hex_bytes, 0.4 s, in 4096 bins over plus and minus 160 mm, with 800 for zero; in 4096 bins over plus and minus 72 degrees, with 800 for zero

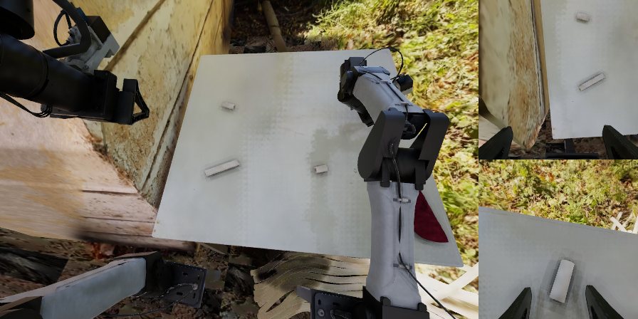R 427 523 448, 82 58 5, 7 -2 -100, 57. L -237 249 254, 6 89 46, 99 2 -16, 92. Camera 568, -7 87 49, 100 8 0

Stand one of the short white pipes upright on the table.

7788388DD7F580180463E800800800800800800000
